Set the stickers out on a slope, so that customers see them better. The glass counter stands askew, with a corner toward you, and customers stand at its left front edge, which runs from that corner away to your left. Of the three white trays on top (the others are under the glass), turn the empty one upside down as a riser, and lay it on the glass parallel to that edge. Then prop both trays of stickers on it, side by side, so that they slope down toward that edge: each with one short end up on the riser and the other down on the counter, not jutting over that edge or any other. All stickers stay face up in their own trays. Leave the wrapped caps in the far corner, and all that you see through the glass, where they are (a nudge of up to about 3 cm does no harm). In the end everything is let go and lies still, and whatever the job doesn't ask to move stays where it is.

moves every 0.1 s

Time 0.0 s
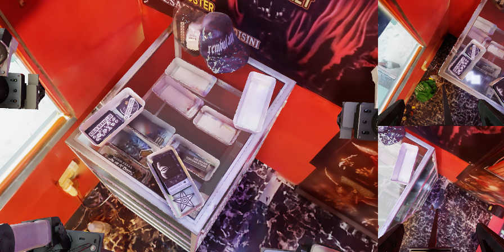C566 R589656322505589546600499492093 L412657341504588547600499493092

R490509506499502499500
R479517512497503499500
R481517512497504499500
R482517513498508498500
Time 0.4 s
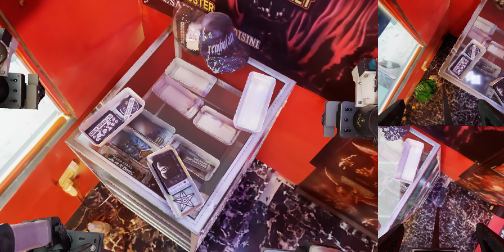C566 R582661325504590544600498494093 L412657341504588547600499493092

R481520517498509497500
R477524518496509497500
R478526519496511497460
R477526520496511497460
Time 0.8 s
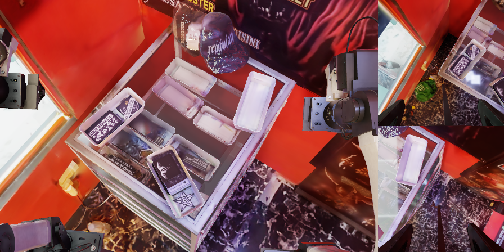C566 R573669331508592539599495491062 L412657341504588547600499493092

R477525519497511497469
R477525519497511497487
R476525520498511496494
R476524520498511496500
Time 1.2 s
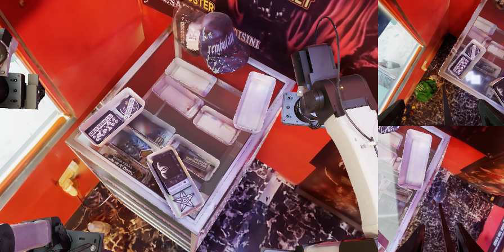C566 R563678337513594533599491486041 L412657341504588547600499493092

R476524521498510496500
R475522522499510497500
R474517525501510497500
R472514527503509498500
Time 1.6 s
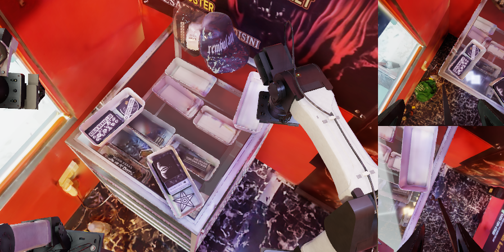C566 R554688341519595524597486481041 L412657341504588547600499493092

R471513528503509498500
R471514527503509498500
R471516526502509498500
R471517525501509497500
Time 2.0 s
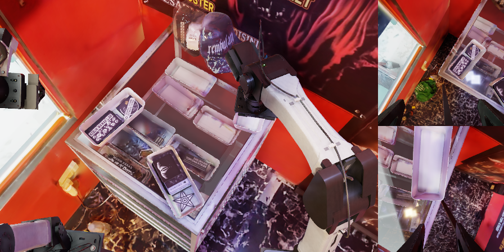C566 R544696348522595520595483475041 L412657341504588547600499493092

R471517524501508497500
R472520525501508497500
R475522523501507498500
R478521522501507498500
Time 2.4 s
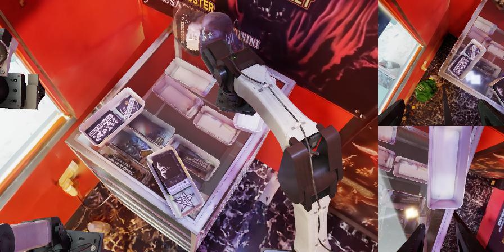C566 R536705354526595515593479471041 L412657341504588547600499493092

R485514517502506498500
R492512514503504499500
R497511513504503499500
R499512512503502499500
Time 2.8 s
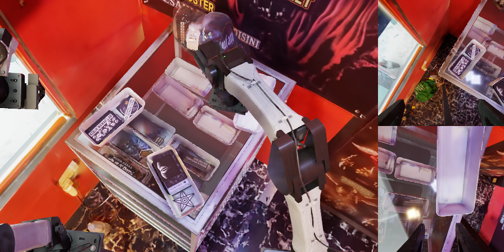C566 R533709357526595515593479468041 L412657341504588547600499493092

R501515510502502498500
R502516508501502498500
R503515507501502498500
R503515505500502498500
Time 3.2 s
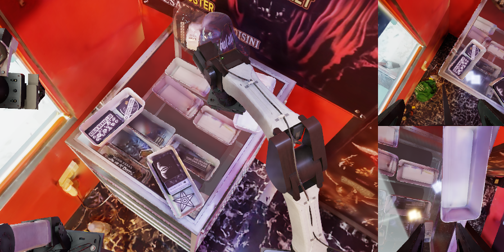C566 R532712359526595516593480468041 L412657341504588547600499493092

R503516504500502497500
R504516505500502497500
R504515504500502497500
R504512504
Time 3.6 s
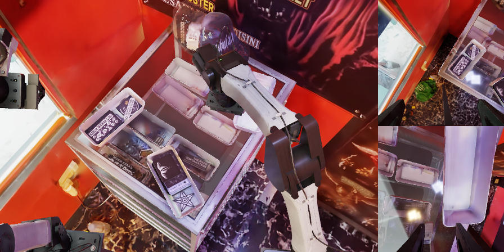C566 R532715359526595515592479468041 L412657341504588547600499493092

R505509503
R504507504
R504507504
R504506504
R504506504
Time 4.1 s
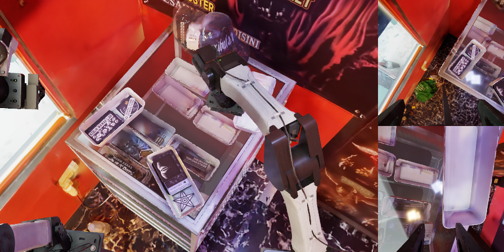C566 R532716359527595515592478468041 L412657341504588547600499493092

R504505504
R503503503
R502500502
hold
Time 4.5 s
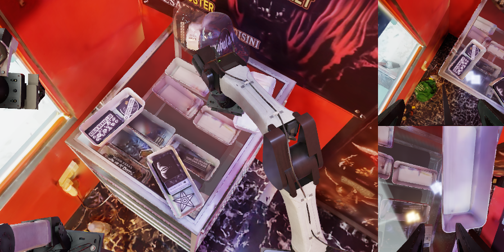C566 R533717360529595515592477467041 L412657341504588547600499493092

hold
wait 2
R504511504
R508523508
R513535507
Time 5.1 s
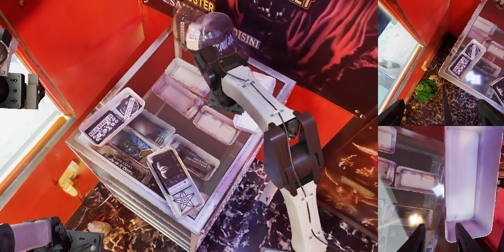C566 R534721363528594518591480464041 L412657341504588547600499493092

R515541503497499499500
R510528498496498499500
R505513495497497499500
R500502497498497500500
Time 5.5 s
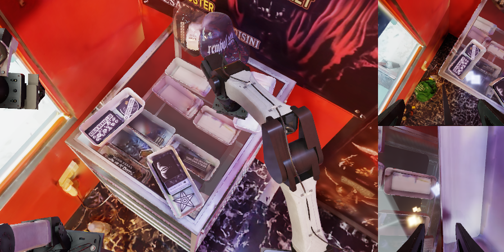C566 R538729364529595515590478463041 L412657341504588547600499493092

R498499498499497500500
R498498498499497500500
R498499498499497500500
R498498498499498500460
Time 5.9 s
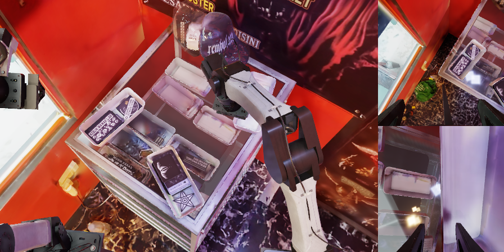C566 R538730364529595515591478464028 L412657341504588547600499493092

R498498498499498500460
R498499498499499500485
R498498498
R499499499
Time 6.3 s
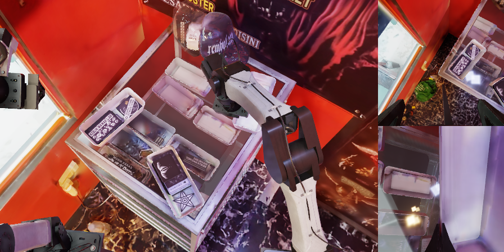C566 R538730364529595515591478465002 L412657341504588547600499493092

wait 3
R498484503504500502499
R497470505507500504499
R492452504511500508499
R487436502514499512499
R479437495513499516499
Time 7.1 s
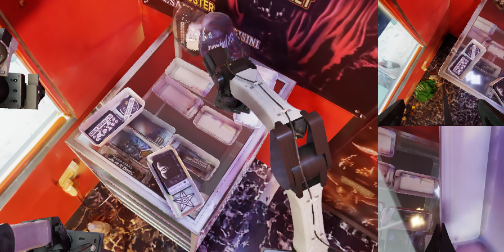C566 R536718364523595522592486464002 L412657341504588547600499493092

R472447487510498519499
R476471487505498515499
R483487491502499510499
R491496496501501506499
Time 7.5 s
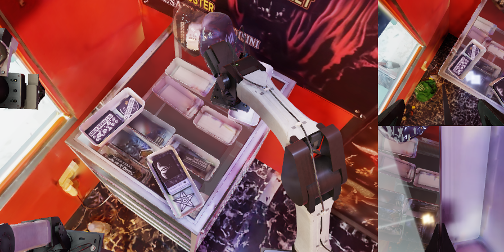C566 R531709361511595528594498467002 L412657341504588547600499493092

R495496498502501504499
R495494500502502503499
R496494500503502503499
R496492500503501503499
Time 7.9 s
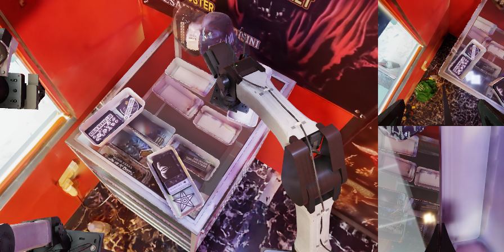C566 R530710361510596528594500466002 L412657341504588547600499493092

R497493500502501502499
R499494500
R500498501
hold
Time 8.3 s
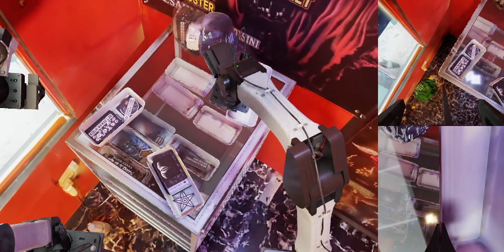C566 R530708361509595529594502465002 L412657341504588547600499493092

hold
R495495497501498505499 L510504503499501494500
R490491494502497511499 L520508505498501488500
R485486489503496516499 L532513508497502481500
R483485486502495520499 L541516510496503477500
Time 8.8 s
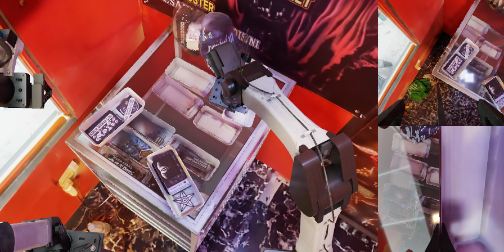C566 R526704360497594534594515468002 L416660342513589544599489492092

R482486484501495521499 L545516512496503474500
R481489483500494522499 L547515511496503472500
R480490482499494522499 L548514510496503471500
R481490482499495522499 L549512509496503471500
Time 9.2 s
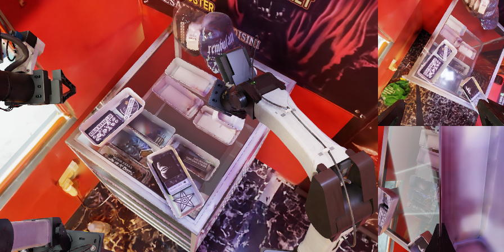C566 R519698355474589538589537475002 L428666346535585540593466491092

R482490483499495523499 L549512509495504471500
R483489483499495523499 L549512508495504471500
R483489483499495523499 L549512507494504470500
R482489483499494523499 L549511505493504470500
